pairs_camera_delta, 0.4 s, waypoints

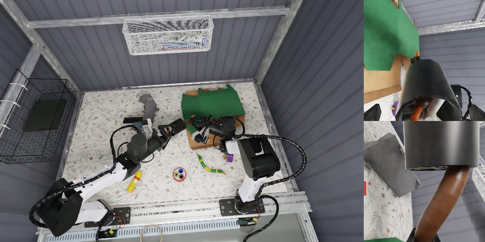R 47 -2 930, -91 -34 24, 10 -74 -66, 14. L -47 47 850, 71 -49 51, 24 -50 -83, 93. Camera 962, -1 -51 -86

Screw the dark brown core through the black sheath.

R: position x=+1 y=+1 z=+1 rotation rx=+0.5 ry=+0.0 rz=+0.0 grip=-14 | L: position x=+0 y=+1 z=+1 rotation rx=-0.1 ry=-0.1 rz=+0.0 grip=+1
